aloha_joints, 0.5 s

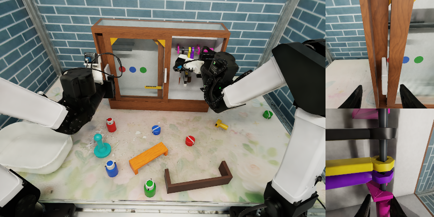R joints 22 106 49 69 20 -94, 490 -173 258, 98 1 18, -18 -1 98, 27. L joints -26 88 28 53 -26 -2, 398 193 192, 99 1 -10, 1 -100 -1, 58. Camera -118 -12 522, 74 -2 -68, 1 -100 3
[-0.455, 1.533, 0.495, 0.924, -0.461, -0.042, 0.62, 0.376, 1.853, 0.858, 1.197, 0.355, -1.634, 0.29]

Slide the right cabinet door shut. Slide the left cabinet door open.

[-0.439, 1.573, 0.538, 0.931, -0.426, -0.051, 0.62, 0.457, 1.600, 0.673, 1.009, 0.460, -1.571, 0.29]
